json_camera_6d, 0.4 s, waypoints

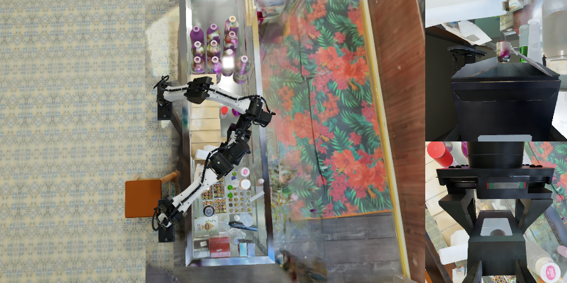R 89 30 1231, 21 -26 94, 91 41 -9, 31. L 98 18 1303, -37 87 32, 91 41 -6, 59. Camera 1454, 0 -16 -99
{"right": {"position": [0.089, 0.030, 1.231], "rotation": [0.364, -0.873, -0.325, 0.908, 0.410, -0.085], "gripper": 0.031}, "left": {"position": [0.098, 0.018, 1.303], "rotation": [0.185, -0.273, 0.944, 0.912, 0.406, -0.061], "gripper": 0.059}}

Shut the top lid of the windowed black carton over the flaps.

{"right": {"position": [0.090, 0.028, 1.245], "rotation": [0.369, -0.876, -0.310, 0.912, 0.406, -0.063], "gripper": 0.030}, "left": {"position": [0.098, 0.018, 1.302], "rotation": [0.184, -0.272, 0.945, 0.912, 0.405, -0.061], "gripper": 0.057}}
